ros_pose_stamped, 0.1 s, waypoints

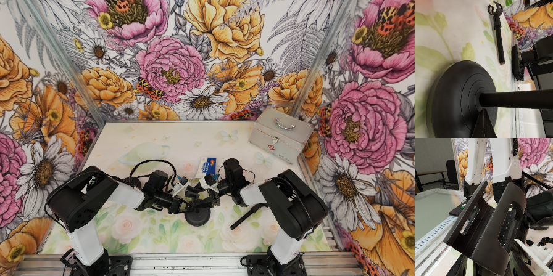R 195 -14 144, -35 94 -6, 94 35 -2, 51. L 196 6 33, -20 -89 -40, -56 -23 80, 0. Camera -68 -61 797, 65 -1 -76, -1 -100 0
right_pose: {position: {x: 0.1950, y: -0.0136, z: 0.1436}, orientation: {x: -0.423, y: -0.594, z: -0.385, w: 0.566}}
right_gripper: {position: 0.0511}
left_pose: {position: {x: 0.1956, y: 0.0063, z: 0.0329}, orientation: {x: 0.780, y: -0.302, z: 0.080, w: 0.542}}
left_gripper: {position: 0.0000}

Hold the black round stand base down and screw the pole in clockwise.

right_pose: {position: {x: 0.1921, y: -0.0148, z: 0.1438}, orientation: {x: -0.415, y: -0.597, z: -0.382, w: 0.571}}
right_gripper: {position: 0.0404}
left_pose: {position: {x: 0.1955, y: 0.0064, z: 0.0329}, orientation: {x: 0.784, y: -0.298, z: 0.080, w: 0.539}}
